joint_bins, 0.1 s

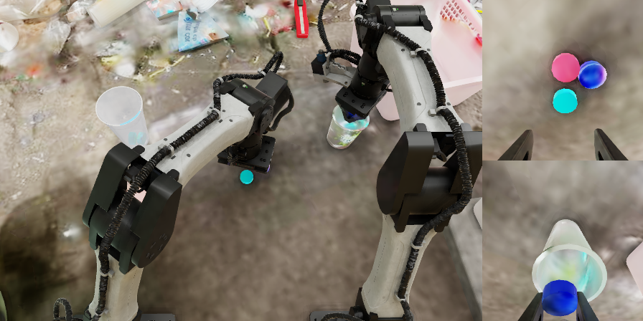R joints 0 123 117 -85 0 -49, 411 -233 136, -1 -1 -100, 75 -66 -1, 28. L joints -37 120 96 -65 0 -21, 326 -12 70, 3 -2 -100, -27 -96 1, 52. Camera -6 6 817, 41 -1 -91, -1 -100 0

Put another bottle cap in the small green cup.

128 128 128 128 128 128 54 128 128 129 127 128 128 143
